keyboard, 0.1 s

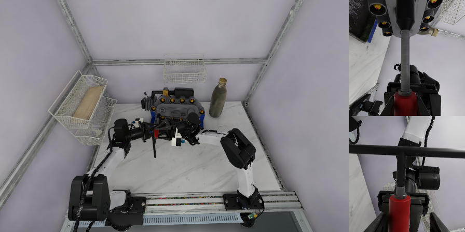R -86 607 393, -93 -11 -36, 2 -97 24, 54. L -98 632 444, 87 16 46, 2 -96 29, 24. Camera 881, 0 77 64, 100 0 0

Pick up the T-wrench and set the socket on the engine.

R> z2 L> x24
